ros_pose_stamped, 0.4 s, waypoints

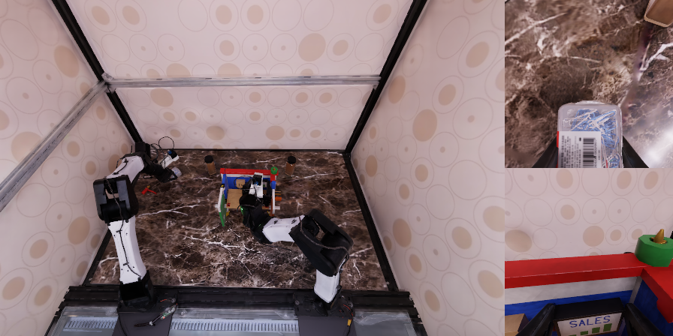R 394 -82 178, 98 -17 -10, -17 -99 -1, 65. L 534 351 48, 40 -36 -85, -66 -75 0, 49. Camera -121 -72 885, 64 2 -77, 2 -100 -1
right_pose: {position: {x: 0.3940, y: -0.0823, z: 0.1779}, orientation: {x: 0.737, y: -0.066, z: 0.671, w: 0.052}}
right_gripper: {position: 0.0646}
left_pose: {position: {x: 0.5341, y: 0.3509, z: 0.0477}, orientation: {x: 0.898, y: -0.341, z: 0.258, w: 0.100}}
left_gripper: {position: 0.0487}

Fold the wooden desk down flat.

right_pose: {position: {x: 0.3941, y: -0.0815, z: 0.1778}, orientation: {x: 0.737, y: -0.066, z: 0.671, w: 0.054}}
right_gripper: {position: 0.0796}
left_pose: {position: {x: 0.5342, y: 0.3507, z: 0.0480}, orientation: {x: 0.899, y: -0.340, z: 0.257, w: 0.098}}
left_gripper: {position: 0.0049}
